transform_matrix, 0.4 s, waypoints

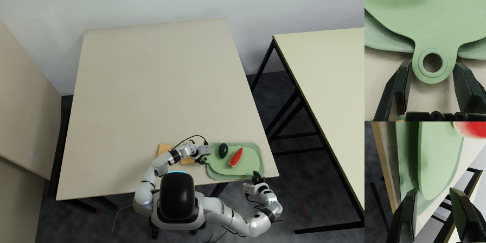R 203 -387 53, 82 13 -55, 55 8 83, 35. L 287 -130 21, -2 -56 -83, -99 -10 9, 43. Camera -132 -14 1154, 50 1 -87, 4 -100 1
right matrix: -0.153 0.547 0.823 0.203 0.988 0.084 0.128 -0.387 0.000 0.833 -0.553 0.053; gripper: 0.035
left matrix: 0.134 -0.991 -0.022 0.287 -0.822 -0.099 -0.561 -0.130 0.553 0.093 -0.828 0.021; gripper: 0.043

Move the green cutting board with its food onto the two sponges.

right matrix: -0.144 0.546 0.825 0.203 0.990 0.077 0.121 -0.387 0.003 0.834 -0.552 0.049; gripper: 0.034
left matrix: 0.157 -0.987 -0.041 0.290 -0.814 -0.106 -0.571 -0.131 0.559 0.123 -0.820 0.027; gripper: 0.000
